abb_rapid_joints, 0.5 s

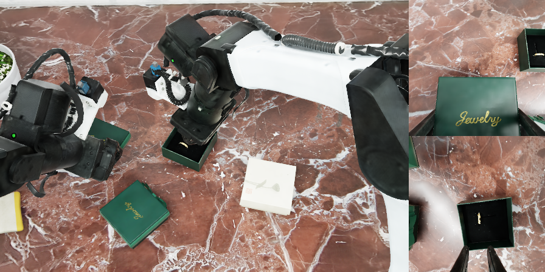R joints 42 116 88 -48 -5 -11, 313 4 79, 11 24 -97, 82 -58 -5, 23. L joints -22 74 31 -8 1 2, 294 175 78, 57 -27 -77, -43 -90 0, 84. Camera -119 -12 727, 55 0 -83, -1 -100 0
T_ROB_R: MoveAbsJ [42.5,115.6,88.5,-48.0,-5.2,-11.3], vmax, fine, tool0;
T_ROB_R: g_MoveTo 23.4;
T_ROB_L: MoveAbsJ [-22.4,74.0,31.4,-8.0,1.0,2.0], vmax, fine, tool0;
T_ROB_L: g_MoveTo 84.3;

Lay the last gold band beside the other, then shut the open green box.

T_ROB_R: MoveAbsJ [43.6,118.5,93.3,-53.6,-2.6,-15.6], vmax, fine, tool0;
T_ROB_R: g_MoveTo 23.7;
T_ROB_L: g_MoveTo 82.3;
